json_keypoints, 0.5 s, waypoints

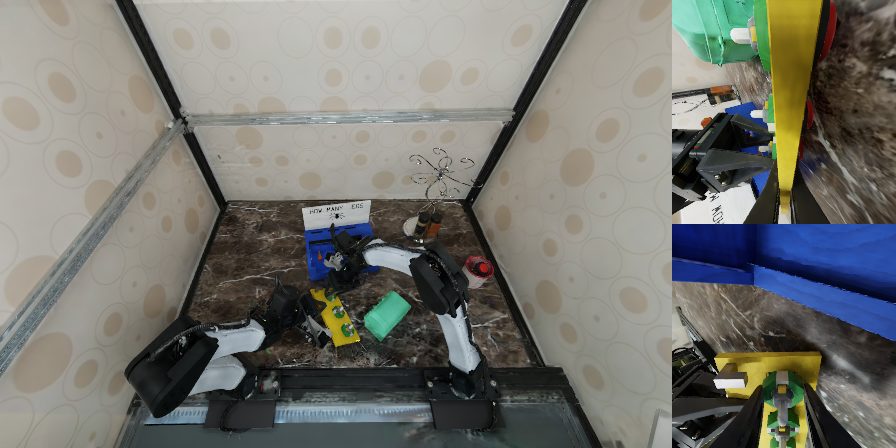R 268 60 47, -24 51 -82, 34 -75 -57, 39. L 216 91 56, 47 -66 -59, -28 52 -81, 8. Camera -135 40 883, 65 1 -76, 0 -100 -1
{"right": {"points": [297.6, -1.9, 145.3, 258.3, 81.9, 63.3, 278.3, 37.5, 29.7]}, "left": {"points": [159.3, 169.9, 126.5, 212.2, 98.2, 44.9, 220.0, 83.8, 67.4]}}

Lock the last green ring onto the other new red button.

{"right": {"points": [299.0, -3.6, 143.6, 256.3, 73.1, 58.5, 285.2, 47.0, 33.2]}, "left": {"points": [158.6, 169.9, 125.9, 213.3, 96.1, 48.1, 218.9, 85.8, 64.3]}}
